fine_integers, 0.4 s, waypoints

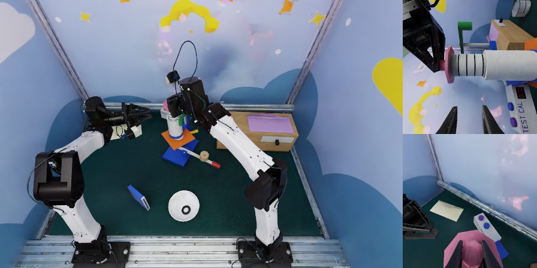R 453 51 378, 74 56 -38, 61 -79 0, 23. L 444 154 309, 25 -97 1, -1 -1 -100, 29. Camera -131 -47 880, 63 -2 -77, -1 -100 2
45294,5107,37799,-22233,-7503,-14920,2309,44445,15370,30914,-2773,20875,-21025,2946

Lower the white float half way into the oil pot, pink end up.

45248,5055,36847,-22036,-7456,-15146,0,44461,15394,30893,-2758,20869,-21013,3010
